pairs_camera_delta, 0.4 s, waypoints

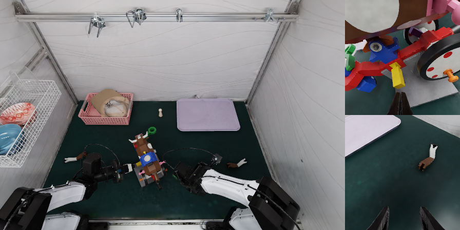R 173 251 842, 47 -8 88, 76 54 -36, 45. L -189 242 857, 81 -9 58, 25 95 -20, 0. Camera 900, 0 -65 -76

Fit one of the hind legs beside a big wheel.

R: position x=+55 y=-5 z=+41 rotation rx=-9.3 ry=+14.1 rz=+25.4 grip=+1 | L: position x=-2 y=-1 z=+1 rotation rx=-0.8 ry=-0.3 rz=-0.2
